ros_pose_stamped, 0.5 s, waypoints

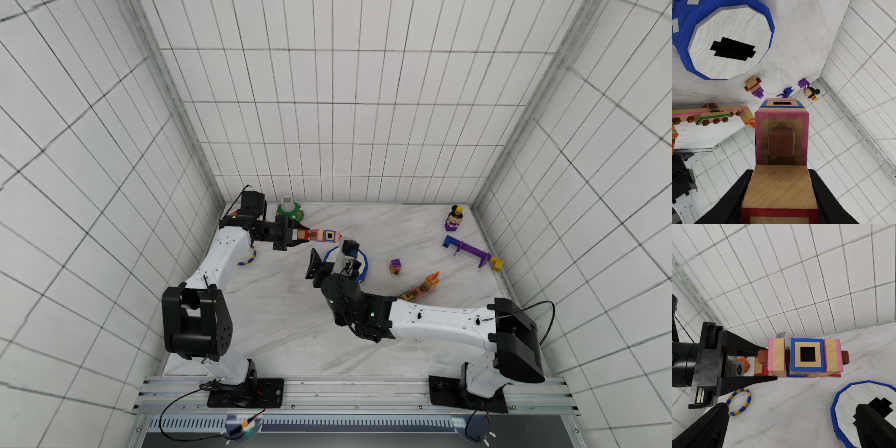R 276 79 295, 96 24 -14, 17 -91 -38, 82. L 380 153 243, 32 -79 -53, 82 -5 57, 31. Camera -129 61 893, 65 0 -76, 0 -100 0
right_pose: {position: {x: 0.2764, y: 0.0791, z: 0.2950}, orientation: {x: -0.751, y: 0.059, z: -0.625, w: 0.206}}
right_gripper: {position: 0.0820}
left_pose: {position: {x: 0.3801, y: 0.1533, z: 0.2427}, orientation: {x: 0.718, y: 0.499, z: -0.108, w: 0.474}}
left_gripper: {position: 0.0309}

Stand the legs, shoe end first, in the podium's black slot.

right_pose: {position: {x: 0.2833, y: 0.0751, z: 0.2920}, orientation: {x: -0.750, y: 0.069, z: -0.629, w: 0.192}}
right_gripper: {position: 0.0824}
left_pose: {position: {x: 0.3760, y: 0.1501, z: 0.2479}, orientation: {x: 0.715, y: 0.492, z: -0.124, w: 0.482}}
left_gripper: {position: 0.0000}
